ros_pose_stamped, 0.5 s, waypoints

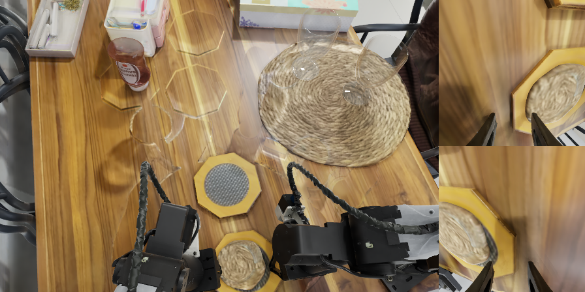R 122 -60 21, 9 35 -93, -34 -87 -36, 39. L 184 69 20, -12 -34 -93, -35 -87 36, 40. Camera 138 71 714, 34 -20 -92, -51 -86 0
right_pose: {position: {x: 0.1221, y: -0.0601, z: 0.0206}, orientation: {x: -0.966, y: 0.180, z: -0.015, w: 0.184}}
right_gripper: {position: 0.0392}
left_pose: {position: {x: 0.1840, y: 0.0695, z: 0.0205}, orientation: {x: 0.965, y: -0.187, z: -0.028, w: 0.179}}
left_gripper: {position: 0.0397}

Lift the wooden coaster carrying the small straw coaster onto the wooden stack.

right_pose: {position: {x: 0.1258, y: -0.0635, z: 0.0148}, orientation: {x: -0.965, y: 0.185, z: -0.030, w: 0.185}}
right_gripper: {position: 0.0383}
left_pose: {position: {x: 0.1794, y: 0.0680, z: 0.0159}, orientation: {x: 0.964, y: -0.184, z: -0.041, w: 0.187}}
left_gripper: {position: 0.0384}
